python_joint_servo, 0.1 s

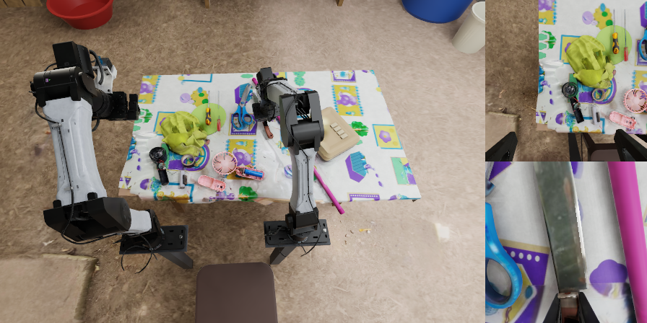R joints 9 125 91 -42 1 0, 461 -162 20, 23 2 -97, 14 -99 1, 17. L joints 12 76 97 -83 6 11, 278 270 312, 47 -1 -88, -1 -100 1, 95. Camera -190 -35 885, 47 -3 -88, -5 -100 1
right.servo_j([0.158, 2.186, 1.587, -0.737, 0.014, 0.006])
right.gripper.move(0.017)
left.servo_j([0.215, 1.335, 1.685, -1.443, 0.111, 0.184])
left.gripper.move(0.095)

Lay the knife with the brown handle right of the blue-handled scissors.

right.servo_j([0.158, 2.200, 1.594, -0.727, 0.014, 0.009])
right.gripper.move(0.000)
